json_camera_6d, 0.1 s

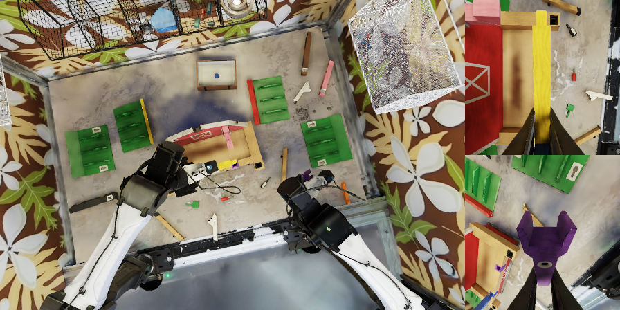R 188 100 738, -4 -27 96, 62 75 23, 18. L -108 57 711, 41 -5 91, 30 95 -8, 20. Camera 867, 0 -8 -100
{"right": {"position": [0.188, 0.100, 0.738], "rotation": [0.787, -0.602, -0.137, 0.616, 0.753, 0.230], "gripper": 0.018}, "left": {"position": [-0.108, 0.057, 0.711], "rotation": [0.863, -0.304, -0.404, 0.299, 0.951, -0.077], "gripper": 0.020}}

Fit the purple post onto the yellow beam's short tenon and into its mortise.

{"right": {"position": [0.177, 0.075, 0.712], "rotation": [0.693, -0.637, -0.338, 0.721, 0.621, 0.308], "gripper": 0.000}, "left": {"position": [-0.109, 0.057, 0.711], "rotation": [0.863, -0.304, -0.404, 0.299, 0.951, -0.077], "gripper": 0.000}}
